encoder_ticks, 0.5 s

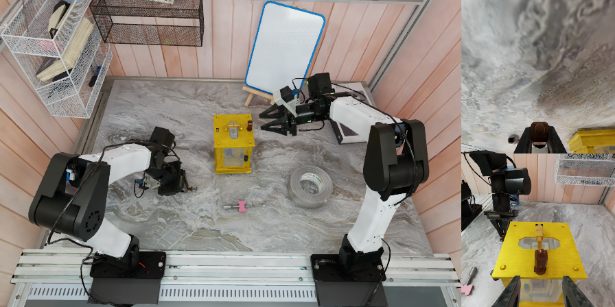R joints 11 109 80 -32 -73 -63, 373 -68 203, -5 97 -25, 100 6 3, 37. L joints -15 88 42 -36 23 -107, 230 173 31, 3 -41 -91, 100 1 3, 14. Camera -151 41 839, 54 -2 -84, 1 -100 2
2169,3293,2962,1678,1215,1328,37,1873,3044,2525,1640,2307,829,14

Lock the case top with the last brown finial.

2169,3293,2962,1678,1215,1328,37,1970,3064,2733,1443,2481,1522,0
